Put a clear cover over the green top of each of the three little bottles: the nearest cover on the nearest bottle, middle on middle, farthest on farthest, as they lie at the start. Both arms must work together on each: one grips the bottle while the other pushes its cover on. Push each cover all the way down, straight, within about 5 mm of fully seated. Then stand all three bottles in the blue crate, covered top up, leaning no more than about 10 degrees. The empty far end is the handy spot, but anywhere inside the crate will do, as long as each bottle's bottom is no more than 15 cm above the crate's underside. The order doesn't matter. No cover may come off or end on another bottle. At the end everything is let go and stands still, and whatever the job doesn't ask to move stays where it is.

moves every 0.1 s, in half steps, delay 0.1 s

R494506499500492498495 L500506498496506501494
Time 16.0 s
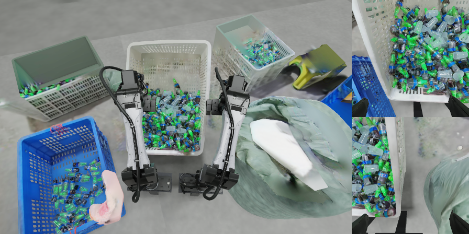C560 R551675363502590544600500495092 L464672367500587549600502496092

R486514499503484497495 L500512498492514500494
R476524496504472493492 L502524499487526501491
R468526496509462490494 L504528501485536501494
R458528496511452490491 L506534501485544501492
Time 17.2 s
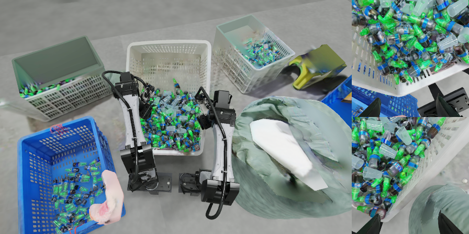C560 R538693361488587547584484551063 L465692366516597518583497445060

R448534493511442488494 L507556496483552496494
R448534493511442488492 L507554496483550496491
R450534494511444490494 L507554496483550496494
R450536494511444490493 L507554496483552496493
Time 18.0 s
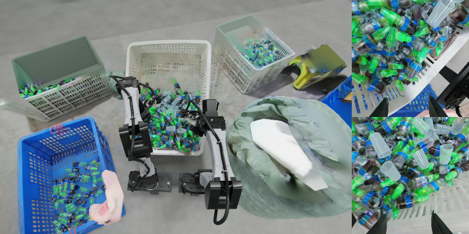C560 R525706360475586544547471583049 L465708366520598492552482417044

R453536491511444490500 L504552491480552497500
R456532493511446490500 L502548490480550497500
R460532494510450492500 L502544490482546498500
R465536500508454494500 L503544488484542498500
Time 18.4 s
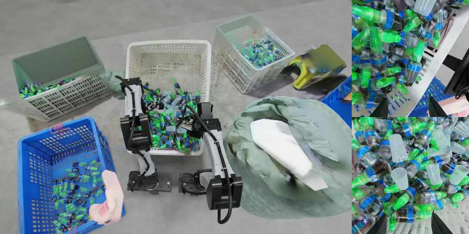C560 R520712359470586541523465591049 L465716365517596477532472409044

R467542502505458495500 L504546484486538499500
R470538503503464497500 L504542484488532497500
R473532500503470497500 L503538488490526498500
R480518499504480499500 L502526492492518498500
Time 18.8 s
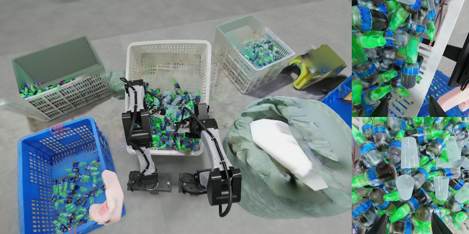C560 R516719360466587537503462593049 L465722363513593467515465408044

R484510498501486502500 L503518495495512497500
R486504497501490502500 L505512497497508497500
R486502497501492504500 L505510497499506498500
R488502497501494504500 L505510497499506498500
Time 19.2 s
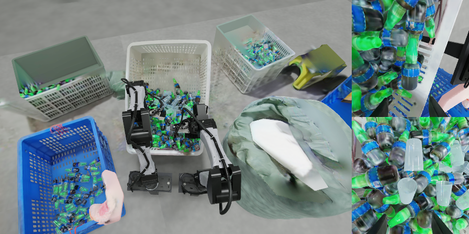C560 R516720360466587536500462592049 L465723362512593465512464407044

R488502497501494504500 L505510497499506498500
R490500498499494504500 L504506499
R492500498 L504504501
R496500499 L502504500
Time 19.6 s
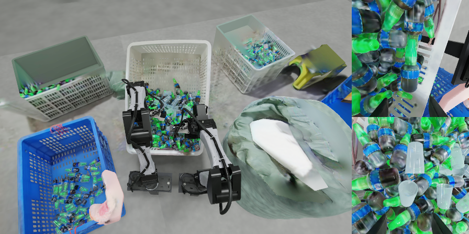C560 R515720360464586535498461592049 L465724362512593465510464407044

hold
hold
hold
hold
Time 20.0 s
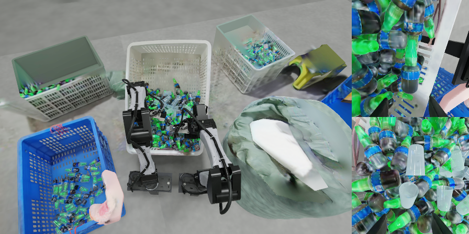C560 R514720360463586535498462592049 L465724362512593465509463407044

R497516505498504508500 L497516487498494500500
R492530508497506514500 L492528475498492500500
R495532503493506513500 L492522475498492500500
R496530501491506510500 L494514482502492500500
R498526510496506507500 L495512488504494501500
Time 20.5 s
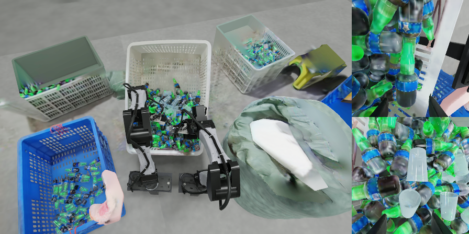C560 R512724361459585534498462592049 L466730359512592462509460409044

R501522506497508505500 L496506491504494501500
R503524505495508503500 L495502495506494501500
R502520507496508501500 L495502497508494502500
R502520507496506501500 L495502495506494501500
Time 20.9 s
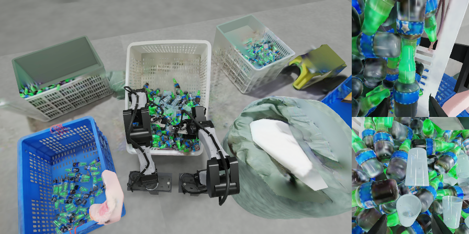C560 R511727362457584535499461592049 L466734357512591461509460409044

R504520507496506501500 L495500497506494501500
R504518507498506501500 L494500499508494502500
R505516505496506501500 L494498501508494502500
R503514505496506501500 L494496501506494501500
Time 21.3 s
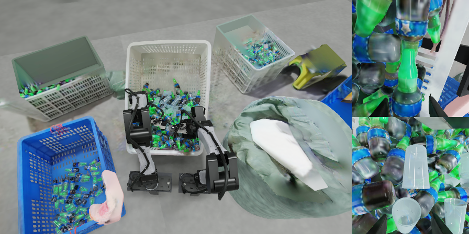C560 R511730364457584534499462592049 L466737356512591461509460409044

R504512509498506501500 L493496504506494501500
R504508507498506501500 L493494504506494501500
R505508505498506501500 L493492502506494501500
R505506505498506501500 L494490501506494501500
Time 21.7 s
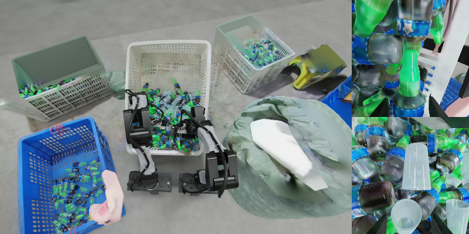C560 R511731364458584534499462593049 L466738356512592462509460409044

R505506505498506501500 L493490502506494501500
R505506505498506501500 L493488502506494501500
R503506505498506501500 L493488504506494501500
R503506505498506501500 L495488503506494501500
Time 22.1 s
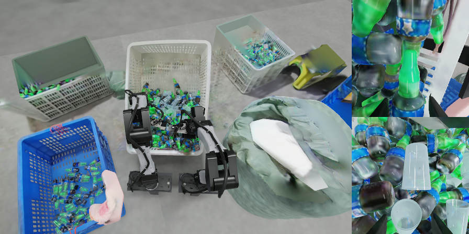C560 R511731364457584534499462593049 L465738356513592462510460409044

R505506505498506501500 L497488503504496501500
R505506505498506501500 L500492502
R505506505498506501500
R505506505498506501500
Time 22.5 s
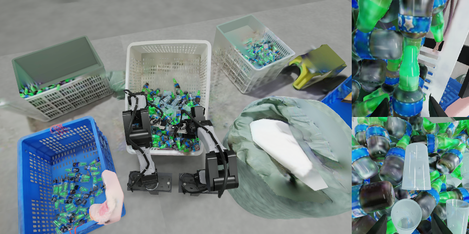C560 R511731364457584534499462593049 L465737356512592464511462408044

R505506505498506501500
R503506505498506501500
R503506505498506501460 L500498502500500498460
R505506505498506501460 L500498502500500498460
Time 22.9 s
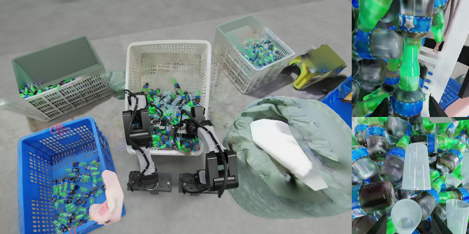C560 R511730365457584535500462592039 L465737356513592463512462408038

R505510497494506501472 L500498502502500499469
R505510495494506501472 L501498504502500500470
R503510495494504499472 L501498504502500500470
R507490487 L499480512
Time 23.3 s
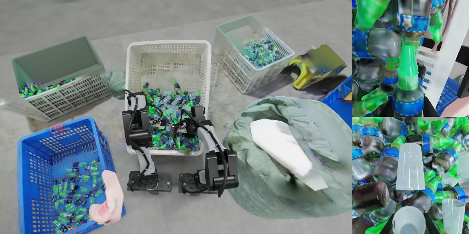C560 R511730366457583536502461592029 L465737356513592463512461409031

R511470480 L499460520
R510450486509500498490 L501436537509494496490
R504430507529496499490 L507428547516490492490
R498426526544494498490 L514428553522484485490
